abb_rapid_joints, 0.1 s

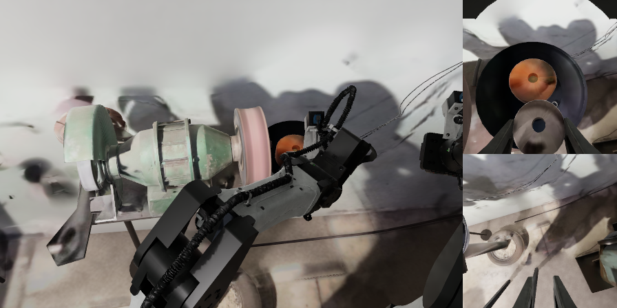R joints -40 83 62 -37 -10 -15, 296 -432 154, 50 -20 -84, -39 -92 -1, 21. L joints -58 128 97 -18 -31 -33, 377 -213 98, 74 -19 -65, -23 -97 3, 53. Camera -74 43 765, 60 -12 -79, -20 -98 0
T_ROB_R: MoveAbsJ [-40.3,83.4,61.8,-37.2,-10.2,-14.6], vmax, fine, tool0;
T_ROB_R: g_MoveTo 20.7;
T_ROB_L: MoveAbsJ [-57.7,128.4,97.3,-18.3,-31.4,-33.1], vmax, fine, tool0;
T_ROB_L: g_MoveTo 53.4;

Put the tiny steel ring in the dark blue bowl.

T_ROB_R: MoveAbsJ [-40.4,81.9,62.0,-36.2,-9.4,-13.9], vmax, fine, tool0;
T_ROB_R: g_MoveTo 20.9;
T_ROB_L: MoveAbsJ [-57.2,129.0,97.1,-20.6,-30.6,-32.3], vmax, fine, tool0;
T_ROB_L: g_MoveTo 13.1;
